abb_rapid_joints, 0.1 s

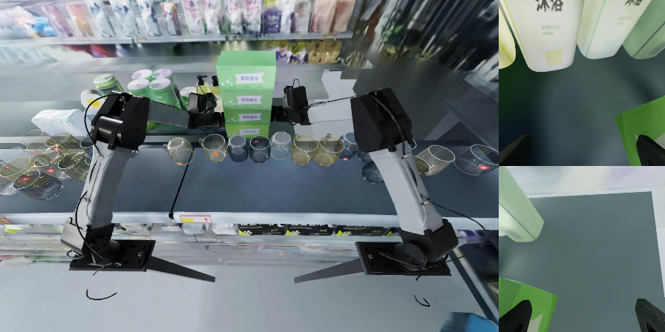R joints 25 148 109 5 4 17, 615 -124 30, 78 28 -55, 21 -96 -19, 92. L joints -19 147 102 9 3 -11, 611 173 3, 74 -32 -59, -26 -95 19, 92. Camera -76 -3 545, 59 3 -81, 1 -100 -3
T_ROB_R: MoveAbsJ [25.3,148.2,109.1,5.4,4.5,16.7], vmax, fine, tool0;
T_ROB_R: g_MoveTo 92.2;
T_ROB_L: MoveAbsJ [-19.5,146.8,102.0,8.5,3.1,-11.1], vmax, fine, tool0;
T_ROB_L: g_MoveTo 92.2;

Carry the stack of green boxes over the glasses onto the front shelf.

T_ROB_R: MoveAbsJ [26.9,150.4,109.9,5.7,2.7,16.7], vmax, fine, tool0;
T_ROB_L: MoveAbsJ [-21.1,147.0,102.4,8.4,4.8,-11.1], vmax, fine, tool0;
